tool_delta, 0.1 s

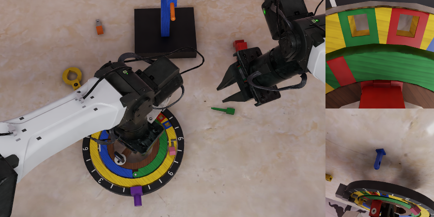R 126 688 321, -55 83 -1, 38 24 -90, 24. L -54 765 248, 0 100 0, 80 0 -60, 12. Camera 845, 0 92 39, 100 0 0

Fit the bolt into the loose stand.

R495503488508501499501 L510509493500499499488
